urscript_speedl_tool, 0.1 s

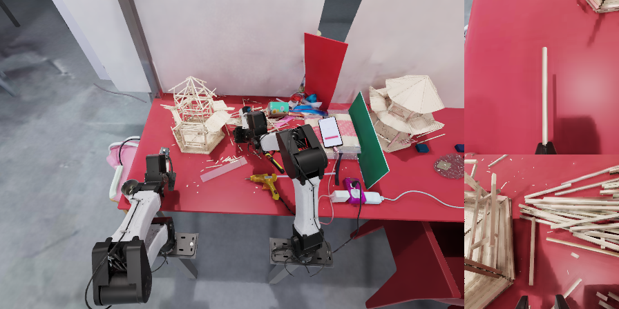R 24 807 676, -47 59 66, 88 35 32, 21. L -266 793 447, -23 74 63, 96 29 0, 3. Camera 849, 0 82 57, 100 0 0

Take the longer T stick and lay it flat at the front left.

speedl(in_tool([-0.004, -0.002, -0.003, 0.00, 0.00, 0.00]), a=5) # right
rq_move(196) # right
speedl(in_tool([-0.006, 0.002, 0.001, 0.00, 0.00, 0.00]), a=5) # left
rq_move(255) # left
